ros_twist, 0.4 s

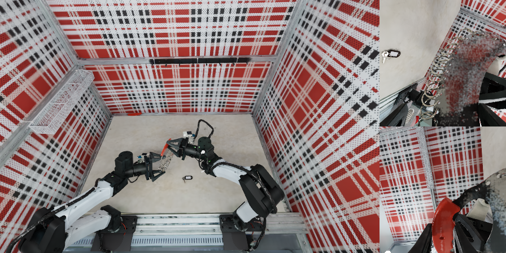R 292 37 262, 29 96 3, -16 8 -98, 28. L 230 73 178, 34 -90 -29, 48 -10 87, 88. Camera -121 -71 894, 64 1 -77, 0 -100 -2

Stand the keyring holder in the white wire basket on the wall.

right_twist: {linear: {x: 0.000, y: 0.000, z: 0.000}, angular: {x: 0.00, y: 0.00, z: 0.00}}
right_gripper: {position: 0.009}
left_twist: {linear: {x: 0.001, y: -0.007, z: 0.000}, angular: {x: -0.01, y: -0.02, z: 0.00}}
left_gripper: {position: 0.089}
